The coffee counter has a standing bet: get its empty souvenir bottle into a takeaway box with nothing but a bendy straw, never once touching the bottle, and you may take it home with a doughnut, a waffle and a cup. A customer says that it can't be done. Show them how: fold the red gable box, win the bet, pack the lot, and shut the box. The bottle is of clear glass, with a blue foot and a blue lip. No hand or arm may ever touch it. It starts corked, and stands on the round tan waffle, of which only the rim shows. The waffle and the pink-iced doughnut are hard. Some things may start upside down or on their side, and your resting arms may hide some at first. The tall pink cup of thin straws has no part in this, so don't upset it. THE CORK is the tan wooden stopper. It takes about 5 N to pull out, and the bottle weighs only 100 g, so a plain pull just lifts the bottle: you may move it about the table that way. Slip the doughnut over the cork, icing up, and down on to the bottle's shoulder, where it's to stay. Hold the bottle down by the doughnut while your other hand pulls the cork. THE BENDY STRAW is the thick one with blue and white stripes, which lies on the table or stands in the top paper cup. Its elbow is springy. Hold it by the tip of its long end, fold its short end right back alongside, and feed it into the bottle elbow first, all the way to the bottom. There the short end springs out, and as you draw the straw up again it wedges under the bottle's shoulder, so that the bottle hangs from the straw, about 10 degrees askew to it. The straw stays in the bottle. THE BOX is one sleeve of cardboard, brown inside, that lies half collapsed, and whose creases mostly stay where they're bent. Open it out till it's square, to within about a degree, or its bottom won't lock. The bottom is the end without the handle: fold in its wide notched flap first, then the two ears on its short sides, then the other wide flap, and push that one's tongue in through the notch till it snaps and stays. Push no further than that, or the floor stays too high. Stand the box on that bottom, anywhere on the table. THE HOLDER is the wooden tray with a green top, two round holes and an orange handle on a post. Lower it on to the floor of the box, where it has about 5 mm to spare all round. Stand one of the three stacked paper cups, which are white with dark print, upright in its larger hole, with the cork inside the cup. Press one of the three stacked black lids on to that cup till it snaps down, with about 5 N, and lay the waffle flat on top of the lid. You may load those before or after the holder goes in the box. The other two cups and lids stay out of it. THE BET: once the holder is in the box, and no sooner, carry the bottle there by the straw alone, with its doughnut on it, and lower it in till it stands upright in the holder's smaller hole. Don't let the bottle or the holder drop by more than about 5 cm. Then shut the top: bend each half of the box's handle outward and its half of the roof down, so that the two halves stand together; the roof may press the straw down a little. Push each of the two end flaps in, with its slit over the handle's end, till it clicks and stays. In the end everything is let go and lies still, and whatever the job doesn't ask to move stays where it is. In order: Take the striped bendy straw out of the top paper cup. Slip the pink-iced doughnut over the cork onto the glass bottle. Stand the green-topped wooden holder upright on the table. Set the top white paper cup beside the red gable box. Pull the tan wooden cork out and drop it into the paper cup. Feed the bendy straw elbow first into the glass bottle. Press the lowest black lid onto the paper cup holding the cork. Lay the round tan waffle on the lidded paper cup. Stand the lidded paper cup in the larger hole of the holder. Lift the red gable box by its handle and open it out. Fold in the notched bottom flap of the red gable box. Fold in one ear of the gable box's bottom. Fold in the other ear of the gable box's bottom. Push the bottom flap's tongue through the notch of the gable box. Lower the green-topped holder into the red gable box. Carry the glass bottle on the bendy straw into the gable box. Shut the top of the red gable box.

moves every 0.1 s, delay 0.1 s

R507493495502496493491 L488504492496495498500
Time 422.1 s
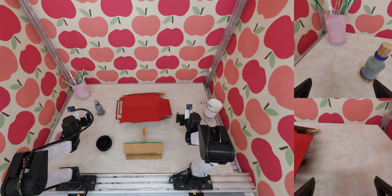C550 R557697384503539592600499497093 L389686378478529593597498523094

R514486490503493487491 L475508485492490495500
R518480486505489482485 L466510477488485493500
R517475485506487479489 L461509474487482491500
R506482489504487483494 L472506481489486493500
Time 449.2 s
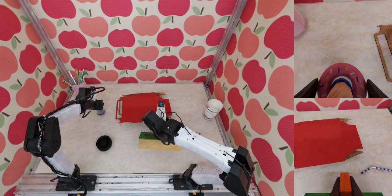C550 R512665355510565575599500487014 L408693402504574567600501493074

R503464536508499506490
R506461542508500507490
R504463537509500507490
R502463536510498507490
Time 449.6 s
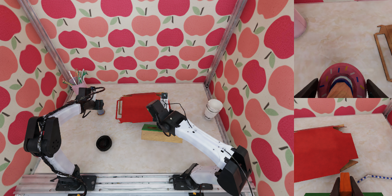C550 R517661365513565575599499483014 L408693402504574567600501493074

R504462537511498506490
R507459544512499507490
R505459538513499507490
R505460539514499506490
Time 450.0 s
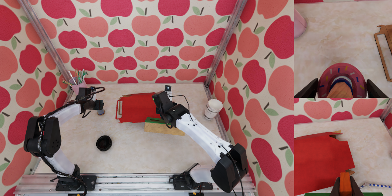C550 R522658374515564575598500481014 L408693402504574567600501493074

R508461541515499505490
R512460547516500505490
R509461541516500505490
R508460541518499504490
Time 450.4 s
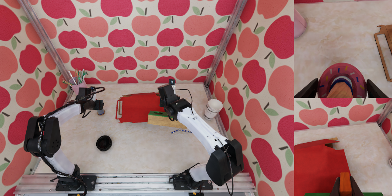C550 R528656384517562576598500478014 L408693402504574567600501493074

R510459543520499504490
R515459549522500503490
R513459542521500503490
R513456542523499503490
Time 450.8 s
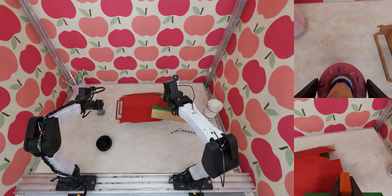C550 R534656393520558579597500476014 L408693402504574567600501493074

R515454543525499503490
R520454548526500502490
R516457540524500502490
R517458538525499501490
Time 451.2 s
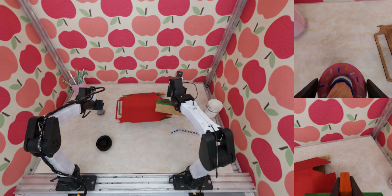C550 R541656403522551583596501473014 L408693402504574567600501493074

R519454538528498500490
R526455542530498499490
R521461534526499499490
R522462532527498498490
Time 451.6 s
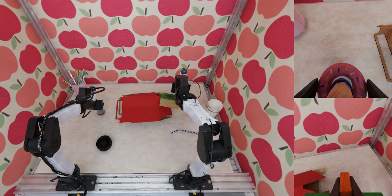C550 R549655412524541588596503472014 L408693402504574567600501493074

R523459531530497497490
R528456534533497496490
R522456526529498497490
R524454522531497495490
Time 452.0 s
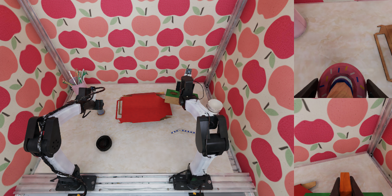C550 R558659421526531592596503471014 L408693402504574567600501493074

R526450520533496494490
R530450522535495493490
R538454517534497491490
R539454511534497489490
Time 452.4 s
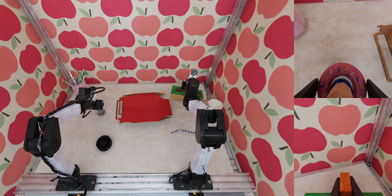C550 R568661427527517595596504472014 L408693402504574567600501493074

R537450506535496487490
R523446502531495488490
R510457500527495491490
R500464499524495493490
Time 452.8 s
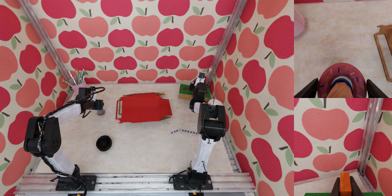C550 R582665431529504596596502471014 L408693402504574567600501493074

R495473499522496494490
R496476498518497495490
R495475497516497496490
R494468497517497496490
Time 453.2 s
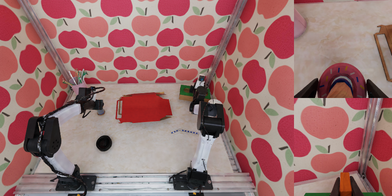C550 R583670432528500596596502472014 L408693402504574567600501493074

R494466497517497496490
R493468497516498497490
R493470497515498497490
R492470497515498497490
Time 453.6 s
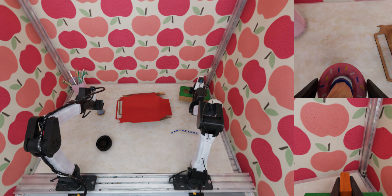C550 R583673432527499596596502473014 L408693402504574567600501493074

R493469498515498498490
R494469498515498498490
R495467497515498498490
R495465497516499498490
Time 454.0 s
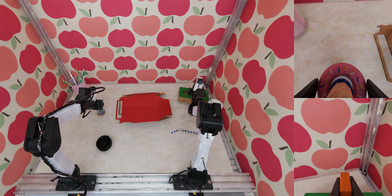C550 R582675432527500596596502473014 L408693402504574567600501493074

R495463497516499498490
R495461497516499498490
R496461497516498497490
R497461497516499497490
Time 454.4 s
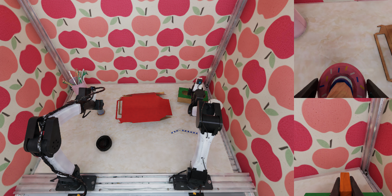C550 R581676432526500597596502474014 L408693402504574567600501493074

R497461497516499497490
R498462497515499498490
R497462497515499498490
R497461497515499498490
R497461497515499498490
R497462497515499497490
R497461497515499497490
R497462497515499497490
R497461497515499497490
R497461497515499497490
R497461497515499497490
R497462497515499497490
R497461497515499497490
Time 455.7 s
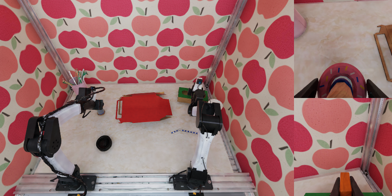C550 R581676432526499597597502474014 L408693402504574567600501493074

R497463497514499498490
R497464497514499498490
R497465497514499498490
R497465497514499498490
R497465497513499498490
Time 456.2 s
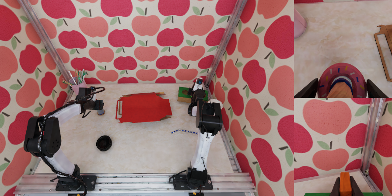C550 R581675432526498596597502474014 L408693402504574567600501493074

R497466497513499498490
R498466497513499498490
R496472501513499498490
R496479504513499498490
R496487505512499498490
R496491506511499498490
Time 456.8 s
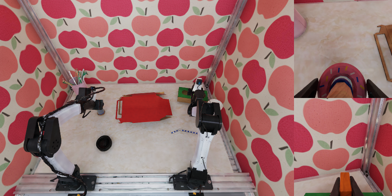C550 R581677432526497597597503474014 L408693402504574567600501493074

R497492505509499498490
R498499503506499499490
R498499502504499499490
R498498502504499499490
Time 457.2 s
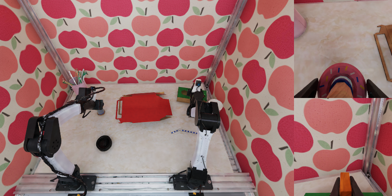C550 R580678433526493596597503474014 L408693402504574567600501493074

R498498502503499499531
R498498502503499499531
R498497502502499499524
R498493502503499499500
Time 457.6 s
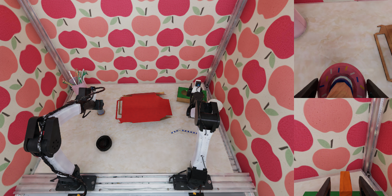C550 R580680433526494596597503474043 L408693402504574567600501493074

R498491502504499499500
R498491502504499499500
R498491502504499499500
R498491502504499499500
R497467495506500499500
R496443489508500499500
R497430479504500499500
R499422471500501500500
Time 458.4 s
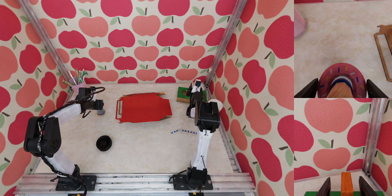C550 R580677433525494597597503475044 L408693402504574567600501493074

R504440467491502502500
R510469467482503503500
R512499468474504505500
R516516467469504506500
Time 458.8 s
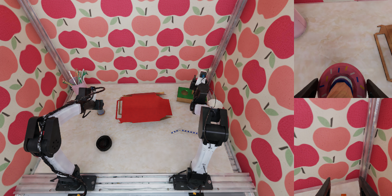C550 R579653424526495596597503474044 L408693402504574567600501493074

R516519464467505507494
R515514461468505506494
R514504459470504506495
R513497458472504506500
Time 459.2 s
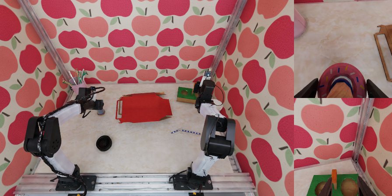C550 R583657415530526592595500469038 L408693402504574567600501493074

R513497454472504505500
R511500452471504505500
R510503449470504506500
R509504447470504506500
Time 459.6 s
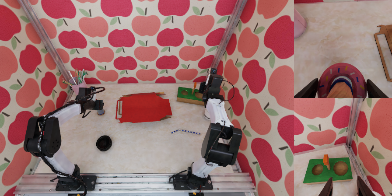C550 R588654405532549581594497465037 L408693402504574567600501493074

R509509446469504506500
R509514445469503507500
R506526457472503506500
R503537469475502506500
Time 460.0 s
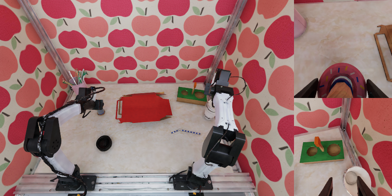C550 R592653393532569565592493462037 L408693402504574567600501493074

R499543480478502505500
R500530485484501503500
R500517491491501501500
R501508495496501499500
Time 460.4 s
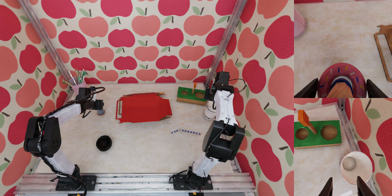C550 R592664389529583548592490462037 L408693402504574567600501493074

R501508498
R500511499
R500513500497501500500
R500514501
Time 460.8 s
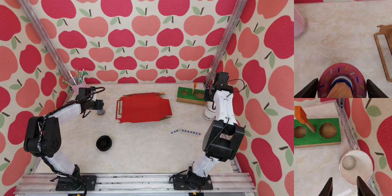C550 R592665388530583547592489462037 L408693402504574567600501493074

R500514501
R500512501
R500509500
R501506500
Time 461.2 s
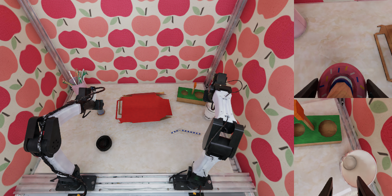C550 R592669389529584545592488463037 L408693402504574567600501493074

R501505499
R500505498
R500505498
R500505498
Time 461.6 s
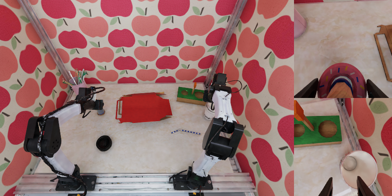C550 R592669390529584546592488462037 L408693402504574567600501493074

R500505498
R500505498
R500505498
R500505497
R500504498
R500502498
hold
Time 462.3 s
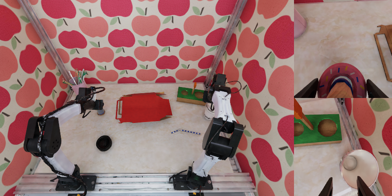C550 R592670389530584545592488462037 L408693402504574567600501493074

hold
R501510502
R501520505
R501528508
R501531510
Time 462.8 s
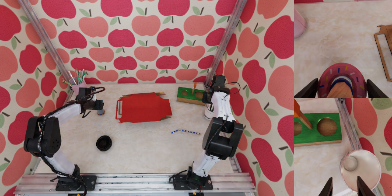C550 R592674390530585544592488462037 L408693402504574567600501493074

R501519509
R502506507
R502497505502501499495
R502496503502501499495
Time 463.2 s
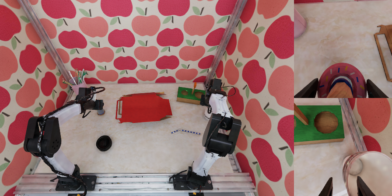C550 R592681391529585543592488462036 L408693402504574567600501493074

R501497502501501499492
R501497502501500499492
R501497501501500500492
R501497501501500500492
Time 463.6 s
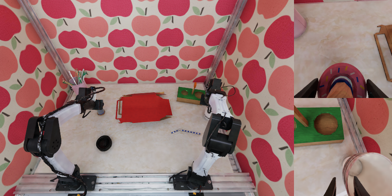C550 R592681392530585544592488462025 L408693402504574567600501493074

R501498501501500500492
R501497501501500500492
R501498500500500500492
R501498500500500500494
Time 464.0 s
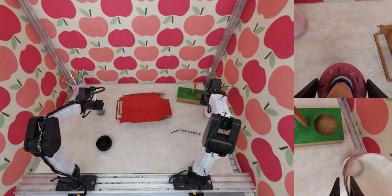C550 R592680392530585544592488462013 L408693402504574567600501493074

R501498500500500500495
R501498500500500500495
R501498500500500500495
R501498500500500500495
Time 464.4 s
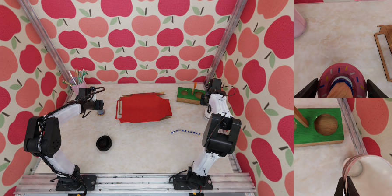C550 R592680392530585544592488462005 L408693402504574567600501493074

R501498500
R500498500
R501498500500500500506
R501498500
R501498500
R501498500
R501498500
R500498500
R500498500
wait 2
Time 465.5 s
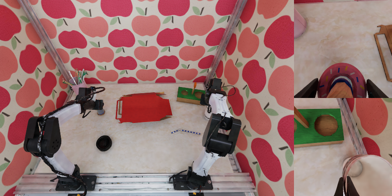C550 R592680392530584544591488462005 L408693402504574567600501493074

hold
R499484499
R499469499501500500500
R499465499
R499463497
R498463493
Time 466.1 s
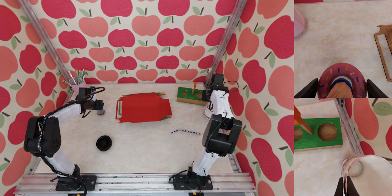C550 R593671394531583546591488461005 L408693402504574567600501493074

R497467493497500501500
R497467493497500501500
R497471491495500502500
R497475491494500502500
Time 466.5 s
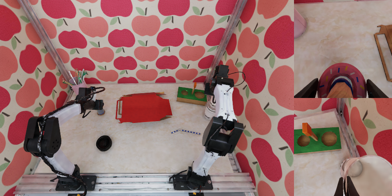C550 R593657394531582548591488461005 L408693402504574567600501493074

R486478485495497501500
R474482479495493501500
R465484475495491501500
R469480478498492500500
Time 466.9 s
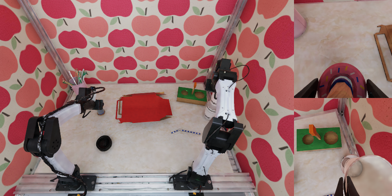C550 R590651392529584545592487464005 L408693402504574567600501493074

R466480478500490499500
R463486478500488499500
R456495477498486500500
R464501480497488500500
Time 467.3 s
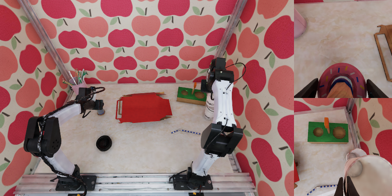C550 R580646387525584547595486473005 L408693402504574567600501493074

R465505480497489500500 L500500500500500500515
R464506480497488501500 L500500500500500500515
R457506477497486501500 L501500501500500500510
R466501482499488501500 L501499501
